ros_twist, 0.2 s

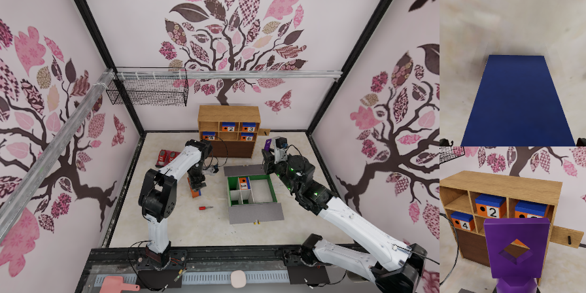R 320 -125 334, 93 32 -19, 33 -95 1, 20. L 314 186 102, -6 18 -98, -94 -35 -1, 93. Camera -112 77 890, 64 -2 -77, -2 -100 1

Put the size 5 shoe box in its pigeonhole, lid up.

right_twist: {linear: {x: 0.000, y: 0.000, z: 0.000}, angular: {x: 0.00, y: 0.00, z: 0.00}}
right_gripper: {position: 0.015}
left_twist: {linear: {x: -0.001, y: 0.004, z: 0.001}, angular: {x: 0.00, y: 0.00, z: 0.00}}
left_gripper: {position: 0.094}
